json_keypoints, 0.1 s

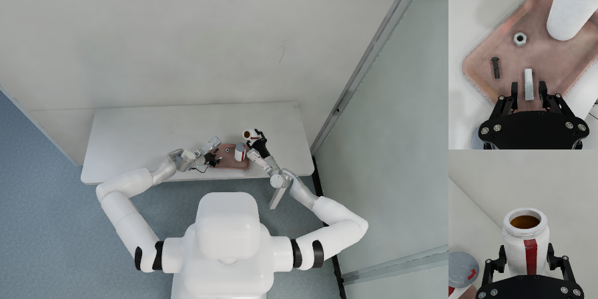R 567 -138 185, 91 42 4, 27 -67 69, 52. L 524 39 40, 46 -53 -71, -76 -65 -1, 28. Camera -147 31 1257, 51 -3 -86, -1 -100 2
{"right": {"points": [457.7, -187.4, 179.9, 556.9, -113.3, 160.2, 576.6, -161.9, 210.3]}, "left": {"points": [469.3, 102.2, 125.5, 506.4, 23.4, 39.6, 542.4, 54.3, 39.9]}}

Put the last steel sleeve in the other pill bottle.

{"right": {"points": [457.5, -187.2, 179.8, 562.3, -126.8, 174.0, 571.0, -148.3, 196.2]}, "left": {"points": [467.0, 100.5, 121.2, 504.0, 20.4, 36.3, 540.4, 51.7, 36.2]}}
